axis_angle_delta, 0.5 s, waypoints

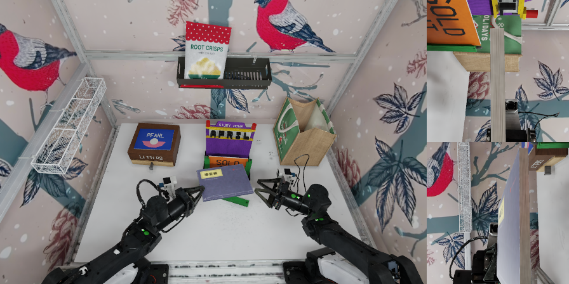R 241 -117 209, 45 89 -3, -3 -1 -100, 59. L 236 91 202, 65 -75 -10, 8 -7 99, 8. Camera -128 72 919, 63 -3 -78, -2 -100 2

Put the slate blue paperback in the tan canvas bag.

right position: 0.5 -0.3 0.9; rotation: 0.34 -0.65 -0.67 1.9; gripper: 6.0
left position: 0.1 0.1 1.1; rotation: -0.78 -0.59 0.19 2.8; gripper: 0.0
